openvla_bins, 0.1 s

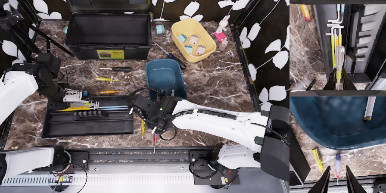R 53 109 657, -1 25 97, 99 11 -2, 36. L -319 30 657, -2 38 92, 5 92 -38, 14. Camera 700, 3 -38 -93

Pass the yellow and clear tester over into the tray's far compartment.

128 130 133 128 128 128 100 128 131 134 127 128 128 0
